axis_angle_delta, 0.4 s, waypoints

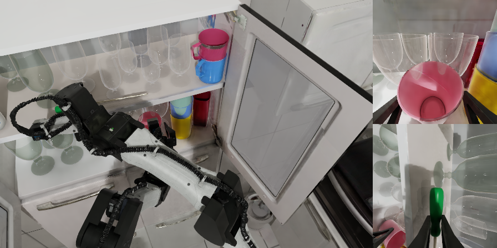R 508 103 324, 86 29 -42, 44 0 90, 16. L 548 -90 101, 100 -6 -4, -6 -100 0, 87. Camera -30 -9 866, 58 -20 -79, -33 -94 0

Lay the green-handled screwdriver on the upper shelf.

right position: 0.8 0.6 -1.8; rotation: -0.02 0.44 0.90 1.8; gripper: 1.1
left position: 1.2 0.2 -1.0; rotation: 0.28 0.62 0.74 1.5; gripper: 8.7
